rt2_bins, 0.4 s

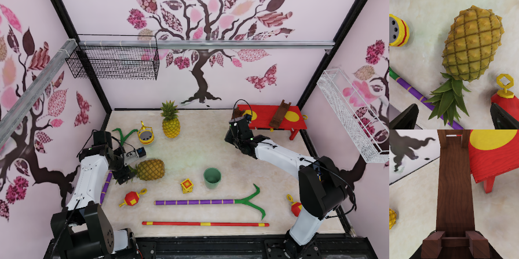R 452 -129 141, 75 2 -66, -26 -91 -32, 48. L 293 335 130, 35 -18 -92, -85 -47 -24, 91. Camera -118 65 880, 63 -1 -77, -1 -100 0

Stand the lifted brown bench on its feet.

0 124 134 128 138 124 125 247 131 121 133 117 126 137 13
